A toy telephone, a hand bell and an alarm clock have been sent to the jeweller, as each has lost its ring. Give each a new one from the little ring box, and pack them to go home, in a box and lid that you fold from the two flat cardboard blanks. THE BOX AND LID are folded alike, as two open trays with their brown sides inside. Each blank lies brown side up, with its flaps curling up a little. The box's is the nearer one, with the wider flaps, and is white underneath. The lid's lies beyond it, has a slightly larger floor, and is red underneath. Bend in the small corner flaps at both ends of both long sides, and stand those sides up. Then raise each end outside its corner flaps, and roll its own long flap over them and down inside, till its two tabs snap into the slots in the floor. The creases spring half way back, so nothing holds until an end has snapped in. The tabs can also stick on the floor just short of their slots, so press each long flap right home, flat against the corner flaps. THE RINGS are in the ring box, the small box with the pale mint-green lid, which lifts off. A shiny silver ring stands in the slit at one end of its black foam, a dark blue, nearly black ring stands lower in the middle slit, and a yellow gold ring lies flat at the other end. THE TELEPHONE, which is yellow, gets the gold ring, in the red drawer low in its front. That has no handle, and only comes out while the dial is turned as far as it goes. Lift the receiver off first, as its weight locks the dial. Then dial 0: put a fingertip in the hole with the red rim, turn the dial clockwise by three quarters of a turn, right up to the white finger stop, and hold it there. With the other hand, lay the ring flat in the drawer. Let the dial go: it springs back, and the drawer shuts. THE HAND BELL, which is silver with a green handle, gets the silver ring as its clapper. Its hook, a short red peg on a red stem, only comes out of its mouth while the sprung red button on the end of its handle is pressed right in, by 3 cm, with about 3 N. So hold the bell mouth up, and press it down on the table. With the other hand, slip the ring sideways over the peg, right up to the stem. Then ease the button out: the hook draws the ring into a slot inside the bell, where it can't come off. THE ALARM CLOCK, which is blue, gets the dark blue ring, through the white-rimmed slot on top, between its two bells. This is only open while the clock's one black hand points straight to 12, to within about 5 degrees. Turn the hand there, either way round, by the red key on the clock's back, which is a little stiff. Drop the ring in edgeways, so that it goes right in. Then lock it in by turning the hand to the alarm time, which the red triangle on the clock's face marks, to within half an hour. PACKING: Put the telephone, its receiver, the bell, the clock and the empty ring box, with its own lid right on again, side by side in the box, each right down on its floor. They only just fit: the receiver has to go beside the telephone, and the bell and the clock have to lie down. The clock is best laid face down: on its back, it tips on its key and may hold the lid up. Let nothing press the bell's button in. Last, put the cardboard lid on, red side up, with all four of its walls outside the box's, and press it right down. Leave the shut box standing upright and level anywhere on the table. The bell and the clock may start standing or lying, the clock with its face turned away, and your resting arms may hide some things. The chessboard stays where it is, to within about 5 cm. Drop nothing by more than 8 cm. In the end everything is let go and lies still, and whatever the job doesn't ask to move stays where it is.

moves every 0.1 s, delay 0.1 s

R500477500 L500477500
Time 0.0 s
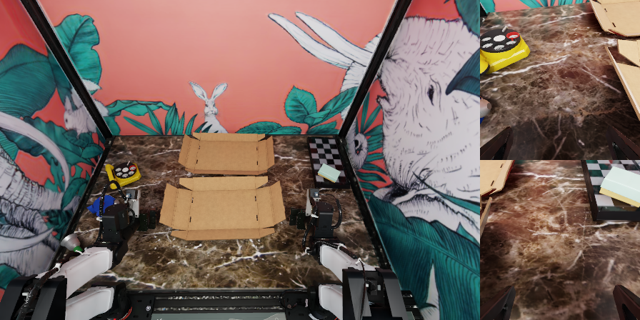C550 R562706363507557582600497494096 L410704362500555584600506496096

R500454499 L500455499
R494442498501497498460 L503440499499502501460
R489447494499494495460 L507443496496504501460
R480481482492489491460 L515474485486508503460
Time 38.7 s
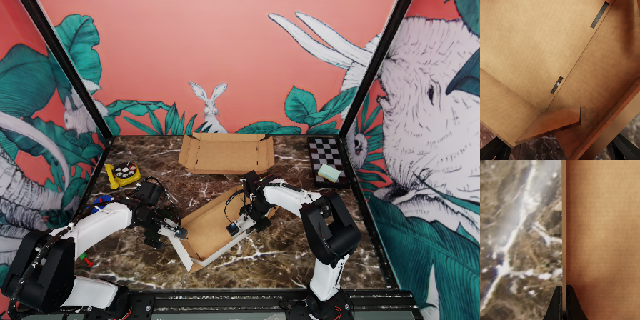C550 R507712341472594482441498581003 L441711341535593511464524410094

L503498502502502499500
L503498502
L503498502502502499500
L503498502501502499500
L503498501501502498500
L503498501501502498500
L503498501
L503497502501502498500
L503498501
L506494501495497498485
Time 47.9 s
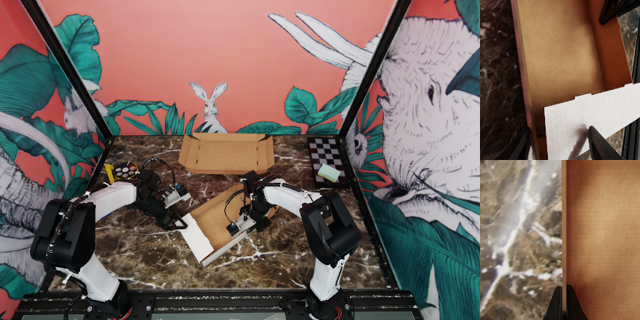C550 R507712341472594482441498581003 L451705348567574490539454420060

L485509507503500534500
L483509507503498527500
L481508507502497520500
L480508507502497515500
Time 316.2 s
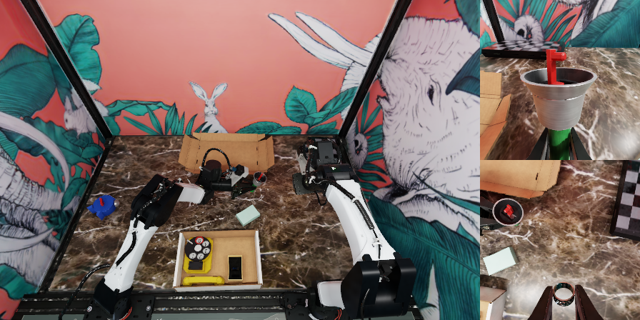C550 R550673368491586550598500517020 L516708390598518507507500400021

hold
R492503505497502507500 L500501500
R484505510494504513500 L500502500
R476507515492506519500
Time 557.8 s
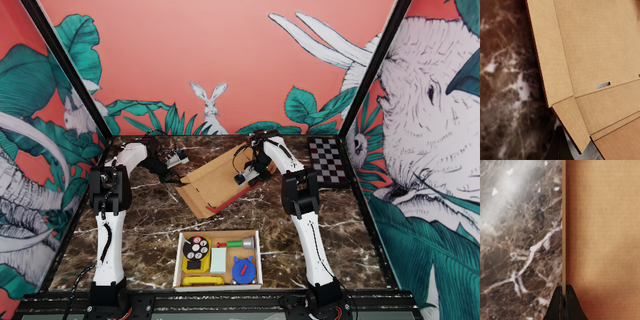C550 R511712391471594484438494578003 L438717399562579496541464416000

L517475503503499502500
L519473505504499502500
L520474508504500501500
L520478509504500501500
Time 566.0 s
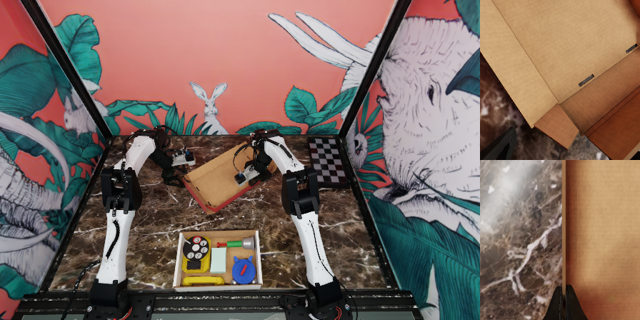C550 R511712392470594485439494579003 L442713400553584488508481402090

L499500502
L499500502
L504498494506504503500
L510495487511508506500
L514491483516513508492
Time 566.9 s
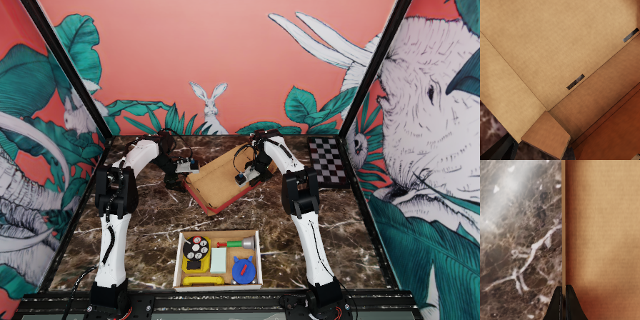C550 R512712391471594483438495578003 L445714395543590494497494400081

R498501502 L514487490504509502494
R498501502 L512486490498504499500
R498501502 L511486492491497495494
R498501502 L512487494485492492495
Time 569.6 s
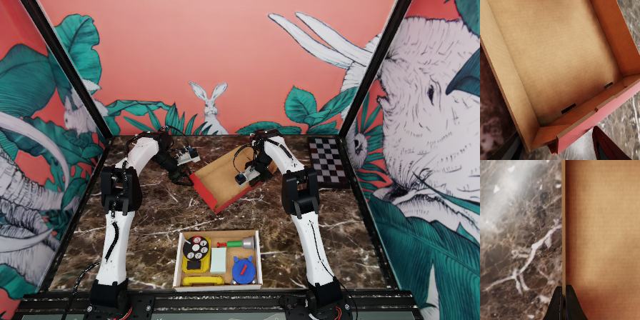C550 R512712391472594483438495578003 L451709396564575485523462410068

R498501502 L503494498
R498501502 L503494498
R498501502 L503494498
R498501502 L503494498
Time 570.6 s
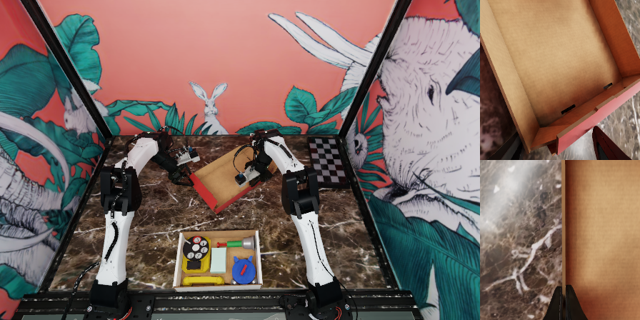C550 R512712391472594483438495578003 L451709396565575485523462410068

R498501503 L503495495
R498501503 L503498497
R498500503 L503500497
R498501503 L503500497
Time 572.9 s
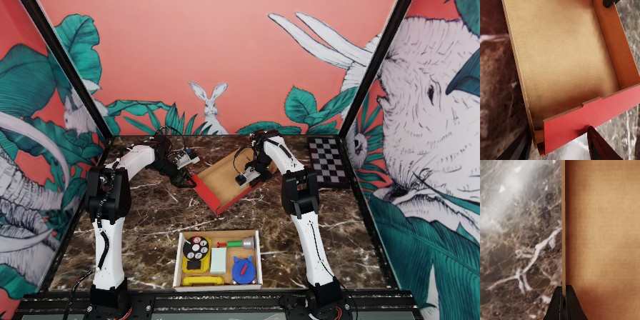C550 R512712390473594482436496577003 L453707392567574498539463415058

R497501506502503502498 L500507512505497506500
R497501506502503502498 L500507511505499505500
R497501505502503502498 L500507510505500504500
R497501505502503502498 L499507509505500504500
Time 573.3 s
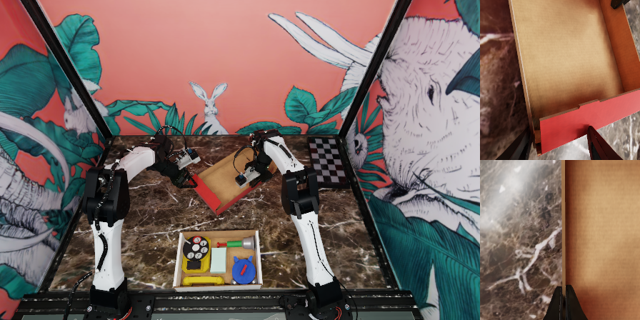C550 R512712390473594482436496577003 L454708393564576502544466417058

R497501506502503502498 L499506509505500504500
R497501505502503502498 L499506509505500504500
R497501506502503502498 L499506509505500504500
R497501506502503502498 L499506509505500504500
R497501505502503502498 L499506509505500504500
R497501506502503502498 L499506509505500503500
R497501506502503502498 L499506508504500503500
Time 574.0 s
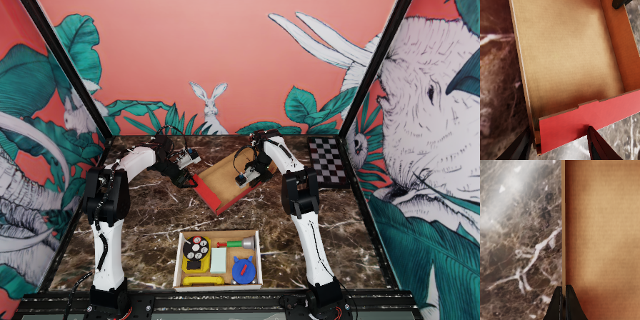C550 R512712390473594482436496577003 L454708393564577503544467417058

R497501506502503502498 L497506506503500503500
R497501506502503502498 L494506504502500503500
R497501506502503502498 L494506504501499503500
R497500506502503502498 L494506504501499503500
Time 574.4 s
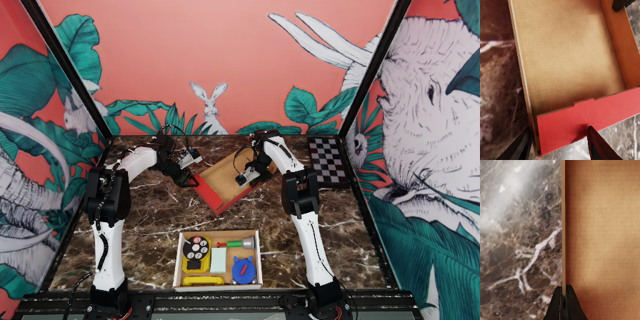C550 R512712390473594482436496577003 L455708394564577504544468416058

R497501506502503502498 L494506504501499503500
R497501506502503502498 L494506504501499503500
R497501506502503502498 L494506504501499503500
R497501506502503502498 L494506504501500503500
R497501506502503502498 L494506504501500503500
R497501506502503502498 L494506504501500503500
R497500506502503502498 L495507504500499509500
R497500506502503502498 L495509503499499515500
R497500506502503502498 L495510502498499520500
R497500506502503502498 L494511501495498522500
R497500506502503502498 L492514499493497522500
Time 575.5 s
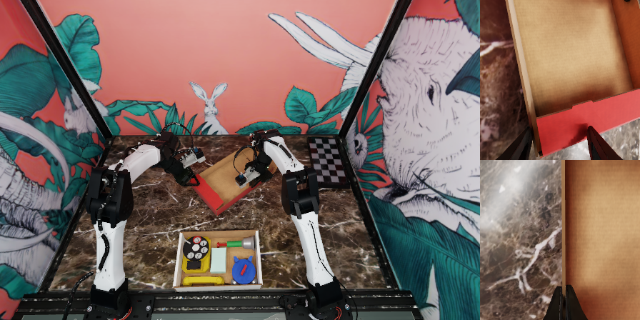C550 R512712390473594482436496577003 L456707395554584506546476414058

R497500506502503502498 L491516496491496522500
R497500506502503502498 L489516494491495517500
R497500506502503502498 L487515493492495511500
R497500506502503502498 L486515492492496507500
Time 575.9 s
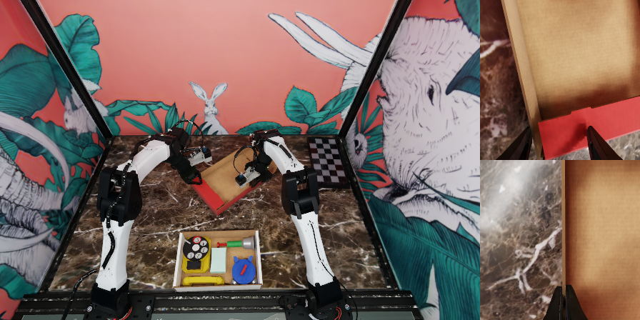C550 R512712390473594482436496577003 L457707396539592505549484414058

R497500505502503502498 L487514493492496505500
R497500506502503502498 L487514493492496504500
R497500506502503502498 L487514493492496504500
R497500506502503502498 L487514493493496504500
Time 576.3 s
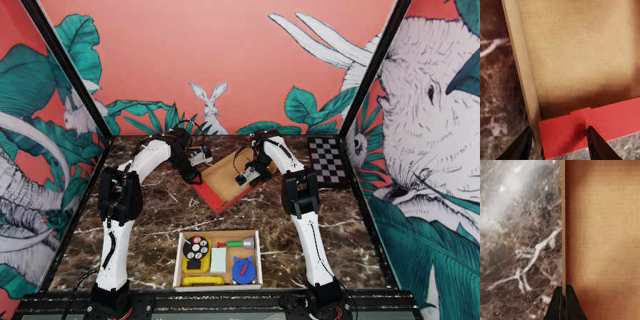C550 R512712390473594482436496577003 L457707396538592505550485415058

R497500506502503502498 L487514493493496504500
R497500506502503502498 L487514493493497504500
R497500506502503502498 L487514493493497504500
R497500506502503502498 L487514493493497504500
R497500506502503502498 L487514493493497504500
R497500506502503502498 L487514493493497504500
R497500506502503502498 L488513493493497504500
R497500506502503502498 L490512492493497503500
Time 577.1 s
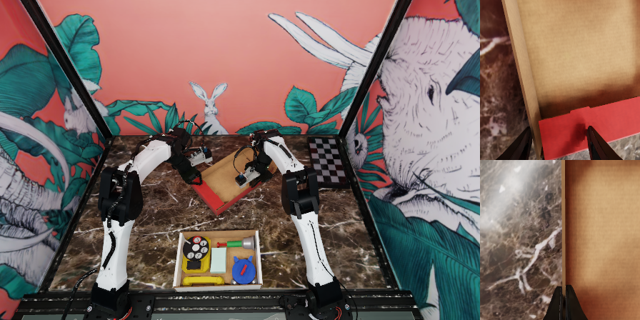C550 R512712390473594482436496577003 L457708396537593504550484415058

R497500506502503502498 L492508493495498502500
R497500506502503502498 L494505495496499502500
R497500506502503502498 L494504496497499501500
R497500506502503502498 L494504496497499501500
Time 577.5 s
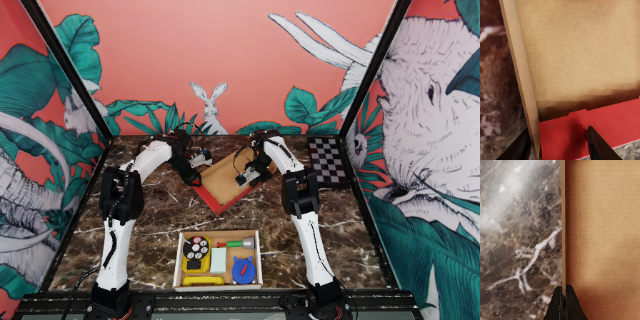C550 R512712390473594482436496577003 L456710395536593502551482416058

R497500506502503502498 L495504496497499501500
R497500506502503502498 L495504496497499501500
R497500506502503502498 L495504496497499501500
R497500506502503502498 L494504496497499501500
R497500505502503502498 L495503496497499501500
R497500506502503502498 L495503496497499501500
R497500506502503502498 L495504496497499501500
R497500506502503502498 L495503496497499501500
R497500506502503502498 L490503499500492503527
R497500506502503502498 L484503503503486505527
R497500506502503502498 L482503501503480506521
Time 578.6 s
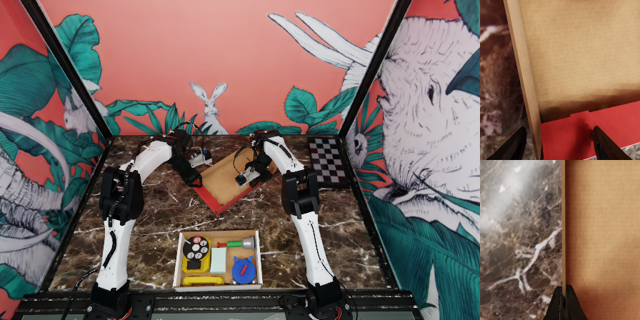C550 R512712390473594482436496577003 L456710396536593503552483417069

R497500506502503502498 L482501497501477507506
R497500505502503502498 L482501494498475507500
R497500506502503502498 L483501492497474507500
R497500506502503502498 L483501492496473507500
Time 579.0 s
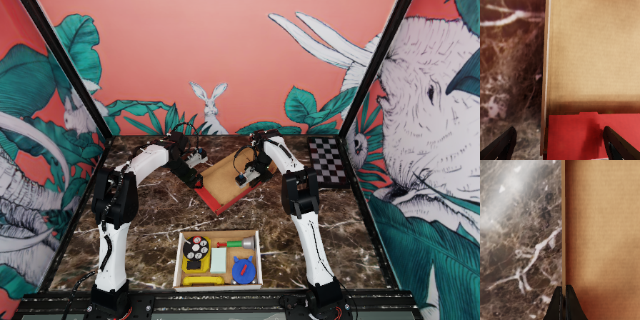C550 R512712390473594482436496577003 L454710396534593511568484429090

R497500506502503502498 L482501491496472507500
R497500506502503502498 L483501490496472507500
R497500506502503502498 L484500490496472507500
R497500506502503502498 L486500489497472506500
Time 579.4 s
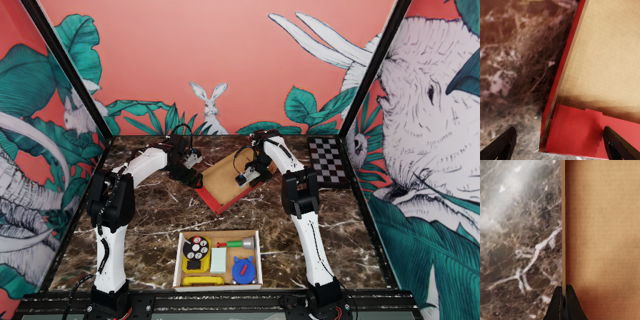C550 R512712390473594482436496577003 L452711394529595515586481452090

R497500506502503502498 L488500489497472504500
R497500506502503502498 L490500488498472503491
R497500506502503502498 L492500488498472502491
R497500506502503502498 L493499488499471502490
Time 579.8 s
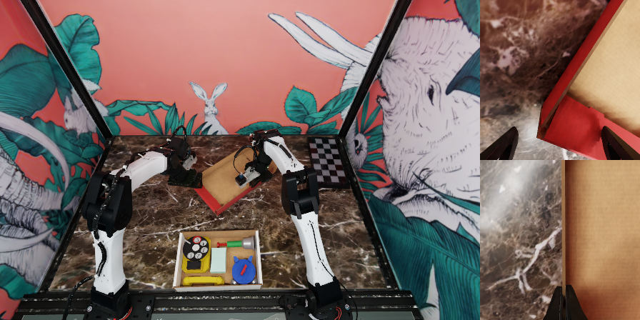C550 R512712390473594482436496577003 L451711391525595518595480476084

R497500506502503502498 L492499489499471502495
R497500506502503502498 L492499489499471501493
R497500505502503502498 L493499489499471501495
R497500506502503502498 L494499489500471501493
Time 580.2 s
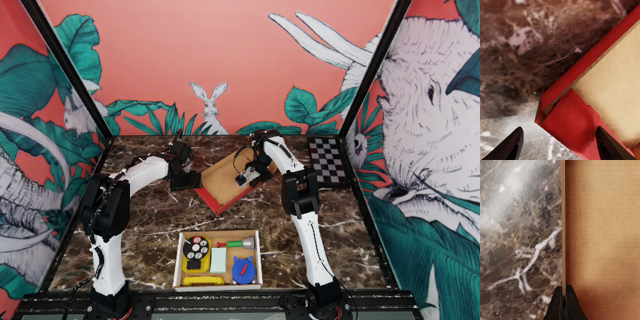C550 R512712390473594482436496577003 L452711389522595522598478498075

R497500506502503502498 L494498490500470502495
R497500506502503502498 L495498491501470502493
R497500506502503502498 L495498491501470501495
R497500506502503502498 L496497491501470501494
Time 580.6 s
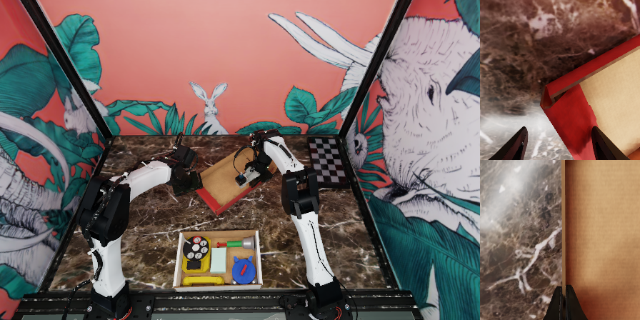C550 R512712390473594482436496577003 L453712387516595528593477527065

R497500506502503502498 L496495491501470501500
R497500506502503502498 L496494491501470500493
R497500506502503502498 L496494491502470500495
R497500505502503502498 L495494492501478500500
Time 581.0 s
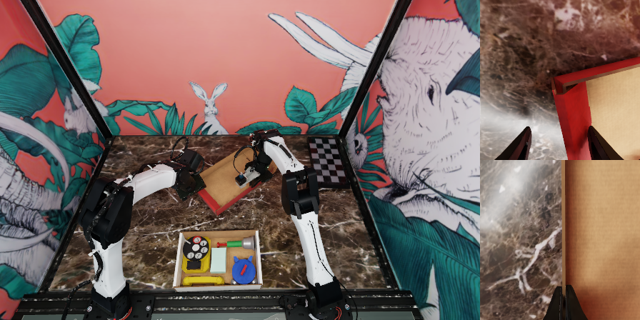C550 R512712390473594482436496577003 L454713385509595531585476548059

R497500506502503502498 L493493494501486501500
R497500506502503502498 L492493495500492501500
R497500506502503502498 L491493495500495502500
R497500506502503502498 L491493495501496502500
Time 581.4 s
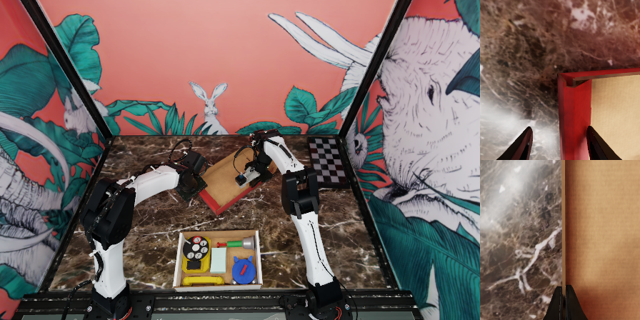C550 R512712390473594482436496577003 L455713385505594533575475561057

R497500506502503502498 L491493496501497502500
R497500506502503502498 L491493496501498503500
R497500506502503502498 L492493496501498503500
R497500506502503502498 L492493496501498503500
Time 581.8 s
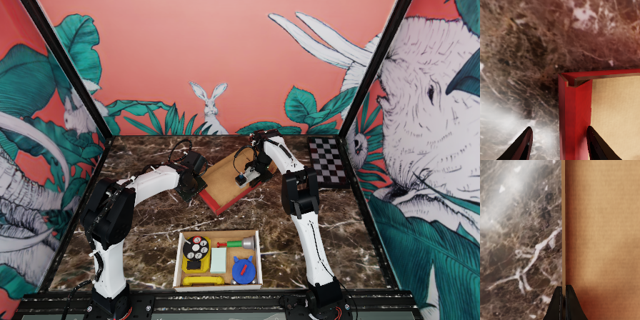C550 R512712390473594482436496577003 L455713385505594533575475561057

R497500506502503502498 L491492496501498503500
R497500506502503502498 L491493496501498502500
R497500506502503502498 L491493496
R497500506502503502498 L492493496
R497500505502503502498 L492492495
R498500503501502501498 L495491498505498498483
R499500501500501500498 L498491501509498494483
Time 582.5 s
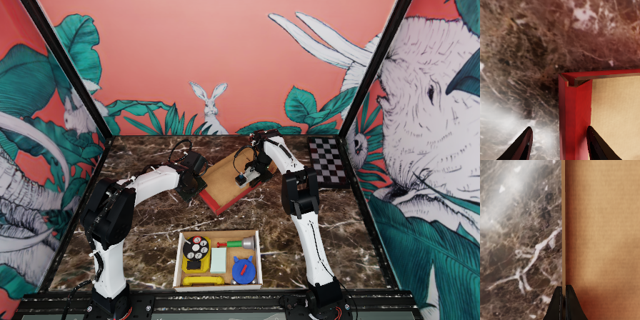C550 R512712390473594482436496577003 L455713385505594533575475562057

R500501500 L499491500510498492491
R502500501 L501490501511498490483
R502500501 L504489504511499488483
R502500501 L504489504511499487491
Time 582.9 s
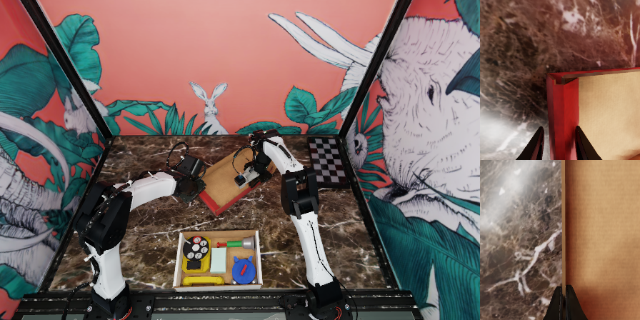C550 R511712390473594482436496576003 L457713386511590542572464559033

R503501501 L503490503509499490500
R503501501 L503489503506499492500
R503500501 L503489503504500494500
R503501501 L502489502503500495500
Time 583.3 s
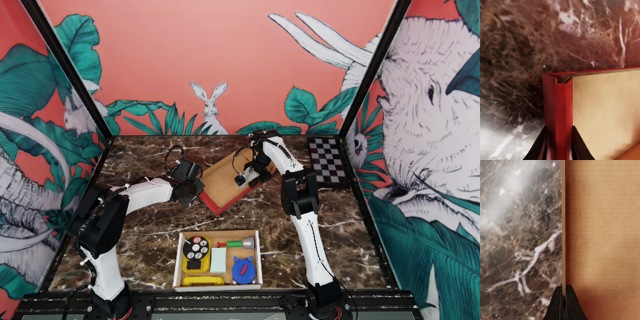C550 R511712390473594482436496576003 L457713386517586549569454557025

R503501501 L502489502503500495500
R503500501 L502489502503500496500
R503500501 L502489502503500496500
R503501501 L502489502503500496500
R503500501 L502489502503500496500
R503500501 L502489502503500496500
R503500501 L502489502503500496500
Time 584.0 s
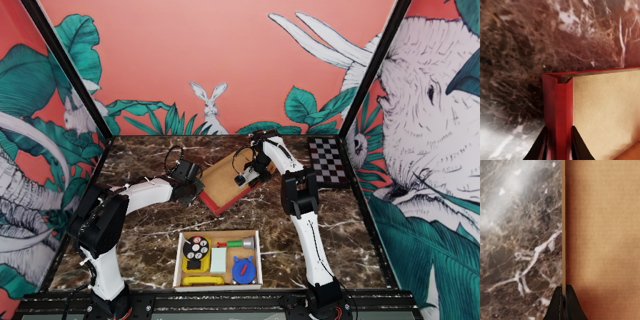C550 R511712390473594482436496576003 L457713386517585549568454557025

R503501501 L502490502503500496500
R503501501 L502490502502500497500
R503501501 L502490502502500497500
R503501501 L502490502
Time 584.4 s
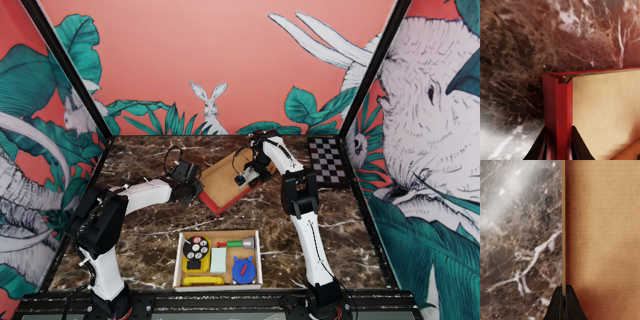C550 R511712390473594482436496576003 L457713386518585550567452556025

R503500501 L502490502
R503500501 L502490502
R503500501 L502491503497500504500
R503501501 L502493503491500510500
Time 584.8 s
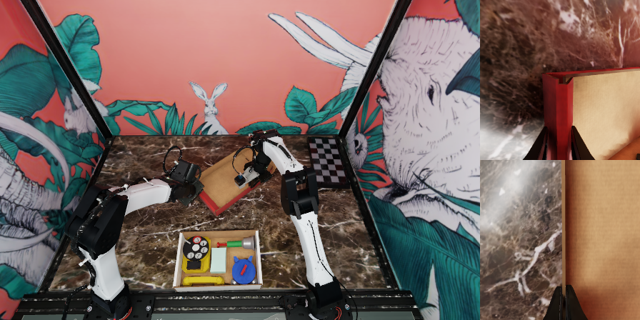C550 R511712390473594482436496576003 L457713386519585549567452557025

R503500501 L503495504486500516504
R503501501 L501503504484500520500
R503501500 L501509501483501521500
R503501500 L501510499483501522500
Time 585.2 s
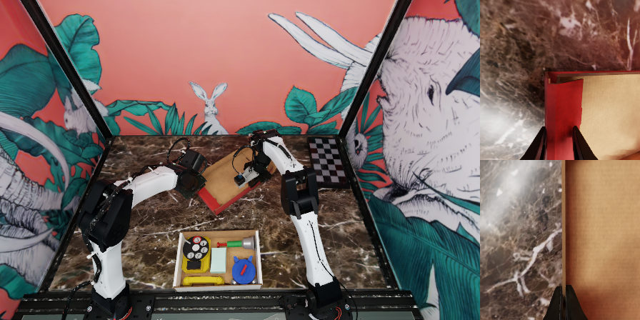C550 R511712390472594483437496577003 L457710387507593537571470563029

R504501500 L499512497486501519487
R503500500 L497514495489501516487
R503500500 L496515495492501512492
R503501500 L498517496493501510500
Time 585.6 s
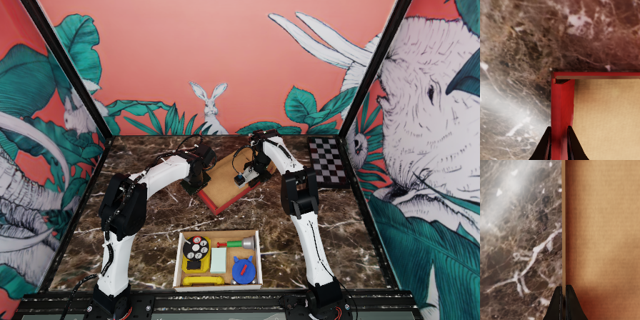C550 R511712390472594483437496577003 L457711387493597523575490565017

R503501500 L499516497495501508483
R503500500 L499516497496501507483
R504501500 L500516498497500505490
R504500500 L501516499498500504490
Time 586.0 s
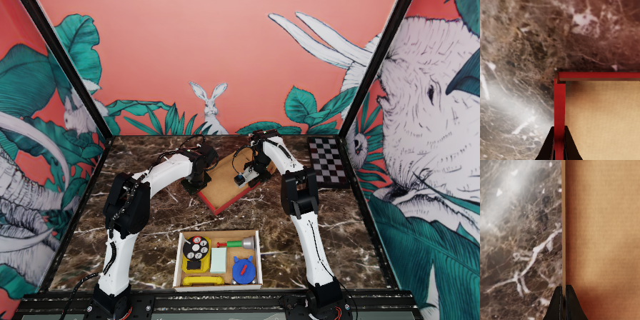C550 R511712390472594483437496577003 L456711386489597520576495565010

R504501500 L501516499498500504491
R503500500 L500516499498500504491
R504501500 L500516499498500504491
R504501500 L501516499498500504491
R503500500 L500516499498500504491
R504500500 L500516499498500504491
R504500500 L500516499498500504491
R503501500 L500516499498500504491
R504500500 L501516499498500504491
R504500500 L500515499498500504491
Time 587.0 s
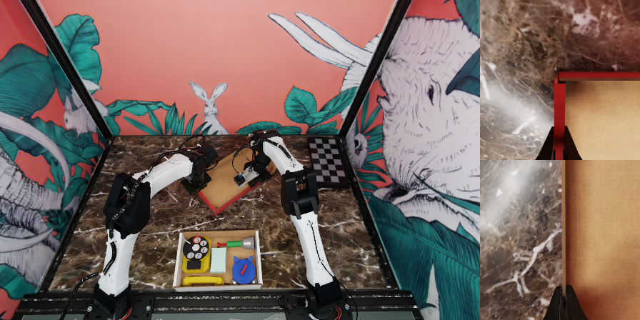C550 R511712390472594483437496577003 L456711386488597520576496565010

R504501500 L500515499498499503491
R504500500 L500515498
R504501500 L501515499
R503501500 L501515499
R504501500 L501515499
R504500500 L500515499
R504500500 L500515499
R503501500 L501515499
R504501500 L500515499
R504500500 L501515499
R504492500 L501515499
R504484500 L500515499
R504478500504499495528 L500515499
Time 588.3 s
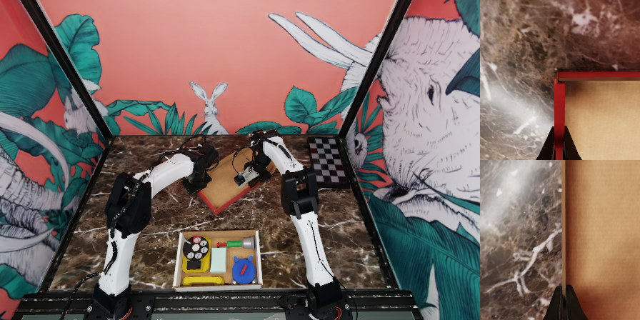C550 R511712390472594483437496577003 L456711386487597520577497564009

R505471500509500490528 L501515499
R504456500514501488519 L501515499
R504440501518502489500 L501515499
R504429506521503493500 L501515499
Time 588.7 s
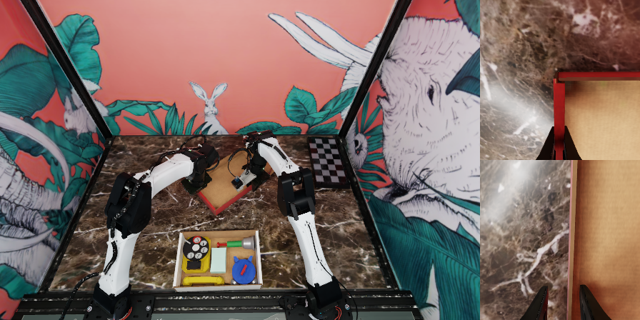C550 R511712389484597484435502576029 L456711386487597520577497564009

R507423509522506494500 L501515499
R509426509521510495500 L501515499
R509443509517517497500 L496514504498507501491
R509454509513522500500 L492513509497515501491
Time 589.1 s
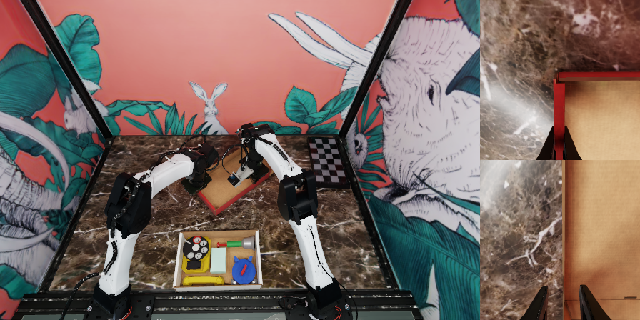C550 R511700390494600499437497578029 L456711386487597520577497564009

R509461509511526503500 L488512513496523501491
R508465511511528505500 L485511514496529501492
R507465512511530506500 L483510516496531501492
R507464513512530506500 L482509515497532501492
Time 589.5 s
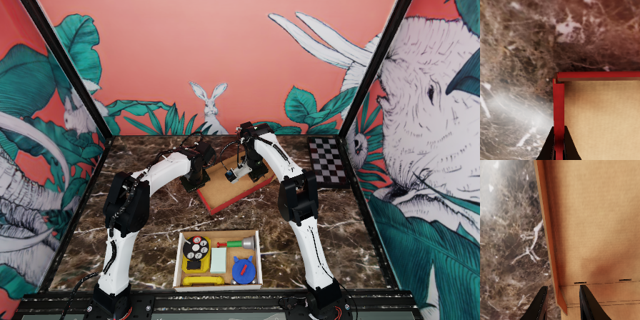C550 R513699391498600504456496590029 L454712390491597521587498550009

R507462514513531507500 L483508515497533502492
R508463513513531508500 L484507514498533502492
R508462514513531508500 L484506514499534502492
R507461515513530509500 L484505515500534501492
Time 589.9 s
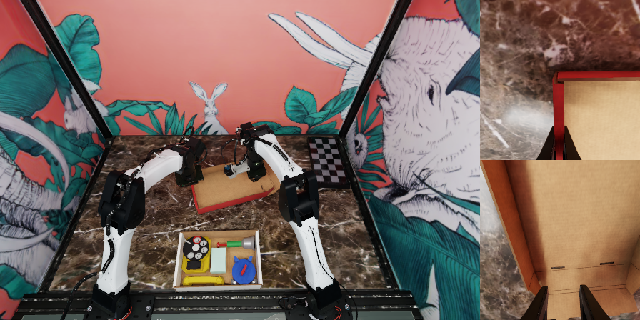C550 R514700393500600508481493598029 L449712394496598522597499525009

R506461516514530509500 L485505515501534501492
R507462515513530509500 L486504515502534502492
R508462515513531509500 L491504511502526502492
R508461517514531510500 L496504507501518501492
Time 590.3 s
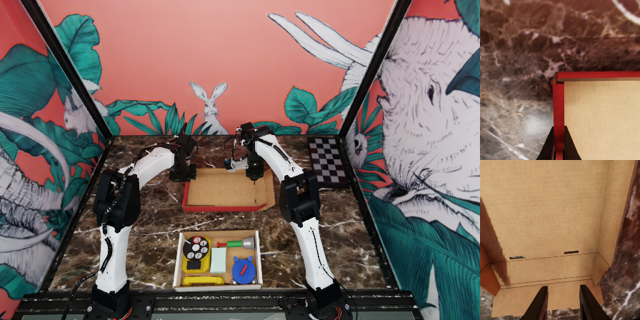C550 R514700395501599512508488599029 L445712398502597523600499497009

R509462516514531510500 L499504504501511501492
R509461516514531510500 L500504503501508501492
R508460517515531510500 L499504503501506501492
R508459518515531511500 L498504503501505501492
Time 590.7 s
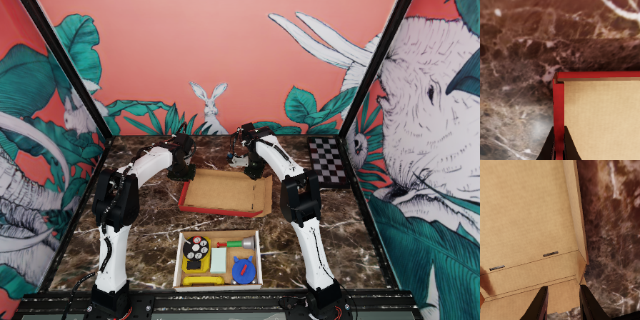C550 R515701396503599514535486593029 L445712399504597523599499489009

R508460518515530511471 L498504503501505501492
R509459518515530511471 L498504503501505501492
R509459518515530511489 L498504503501504501492
R509459518516530511500 L498504503501504501492
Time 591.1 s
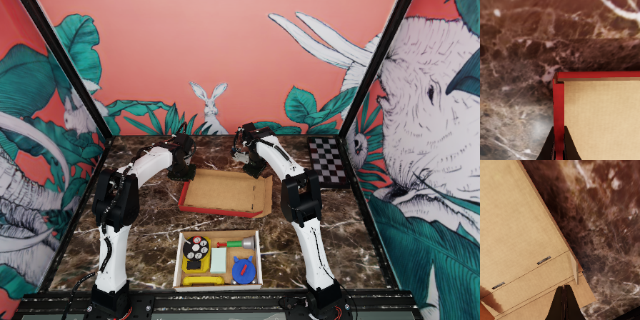C550 R516701399504598518559484579000 L445712399504597523599499489009

R509458518516531512500 L498504503501504501492
R509458518517531512500 L498504503501504501492
R509457520517531512500 L498504503501504501492
R509457520517530512500 L498504503501504501492
